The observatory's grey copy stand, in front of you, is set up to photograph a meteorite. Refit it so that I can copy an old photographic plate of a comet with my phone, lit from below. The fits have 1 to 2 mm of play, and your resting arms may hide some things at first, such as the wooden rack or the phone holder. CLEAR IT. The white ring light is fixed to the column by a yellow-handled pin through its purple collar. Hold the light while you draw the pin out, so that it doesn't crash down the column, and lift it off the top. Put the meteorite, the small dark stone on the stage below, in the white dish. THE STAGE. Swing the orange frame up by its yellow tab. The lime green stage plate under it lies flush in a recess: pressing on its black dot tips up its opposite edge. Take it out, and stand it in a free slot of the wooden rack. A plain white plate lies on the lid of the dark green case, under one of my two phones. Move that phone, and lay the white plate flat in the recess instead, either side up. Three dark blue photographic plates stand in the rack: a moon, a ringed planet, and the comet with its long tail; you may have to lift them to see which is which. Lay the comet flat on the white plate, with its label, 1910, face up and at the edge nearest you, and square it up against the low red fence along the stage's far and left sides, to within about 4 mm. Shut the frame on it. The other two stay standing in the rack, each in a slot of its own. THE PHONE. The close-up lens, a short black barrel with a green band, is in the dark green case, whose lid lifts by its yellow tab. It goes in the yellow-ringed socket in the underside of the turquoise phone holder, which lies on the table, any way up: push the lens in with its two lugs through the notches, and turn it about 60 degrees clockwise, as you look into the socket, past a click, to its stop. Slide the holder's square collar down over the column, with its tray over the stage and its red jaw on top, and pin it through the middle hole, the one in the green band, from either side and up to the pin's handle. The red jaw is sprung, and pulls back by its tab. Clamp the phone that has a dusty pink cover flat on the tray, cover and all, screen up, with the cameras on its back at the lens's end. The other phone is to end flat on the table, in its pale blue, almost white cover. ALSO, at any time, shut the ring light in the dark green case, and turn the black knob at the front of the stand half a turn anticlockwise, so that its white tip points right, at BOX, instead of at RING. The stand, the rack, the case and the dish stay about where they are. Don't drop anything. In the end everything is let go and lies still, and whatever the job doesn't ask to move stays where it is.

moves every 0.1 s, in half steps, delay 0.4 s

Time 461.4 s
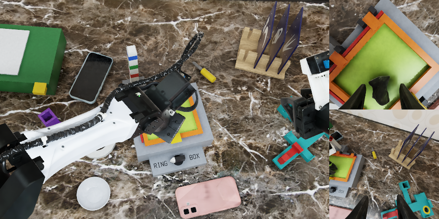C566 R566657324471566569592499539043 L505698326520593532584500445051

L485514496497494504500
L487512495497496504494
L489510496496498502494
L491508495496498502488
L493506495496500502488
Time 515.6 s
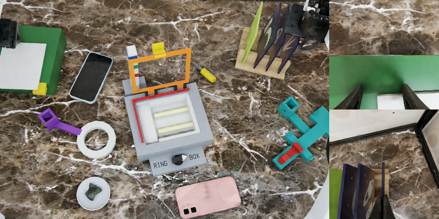C566 R588678385515581557597500474004 L400697383503590543600500492059

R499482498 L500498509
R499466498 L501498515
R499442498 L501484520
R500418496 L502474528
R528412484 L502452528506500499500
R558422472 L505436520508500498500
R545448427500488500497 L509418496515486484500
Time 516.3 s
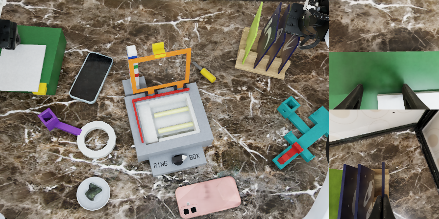C566 R588677385515581556597500475004 L399697381502592540600501493059

R519454391504476500497 L516402477519472471500
R461450363512460501497 L521394461529456455495
R420420372526450503497 L523384460540444445495
R405406386538446504497 L527402465546436438495
R401418392538444504497 L527422478549434436495
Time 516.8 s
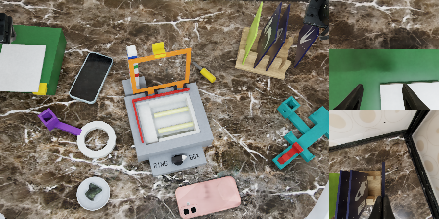C566 R597670381516582555597498474004 L399691379502593537600499496059

R400436390533444504497 L528442484551434435495
R400448389529444506497 L523450489553432435495
R406452392527448505497 L521452492555432435495
R411454399527450505497 L518448496558432436495
R419460410522456505497 L515454499557434439495
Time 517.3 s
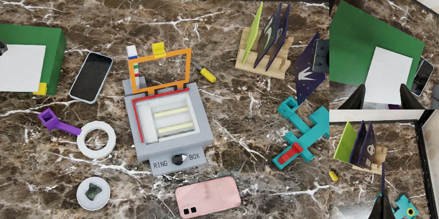C566 R588665352501579561600500498004 L403681360512587547591471531051

R426470416519460507497 L513460498558434441495
R437478428512466507497 L510470502555438444495
R445484436510470506497 L507474505555442449495
R456486455507478505497 L502476514552450457495
R465488468505484506497 L499476521550456465495
